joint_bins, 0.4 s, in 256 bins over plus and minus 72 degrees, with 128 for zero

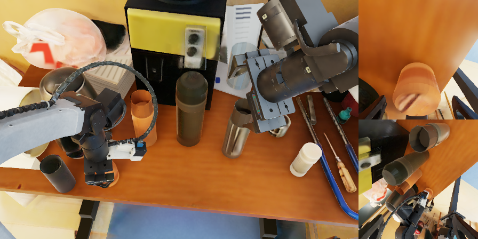R joints 33 83 105 -81 -4 104, 259 -127 328, 39 34 -86, -84 -26 -48, 93. L joints -27 98 63 -56 0 52, 254 180 54, -1 2 -100, -98 -18 1, 88. Camera -84 -3 735, 59 -2 -81, -1 -100 1

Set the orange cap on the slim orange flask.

128 128 128 128 128 128 255 128 129 126 131 128 128 211
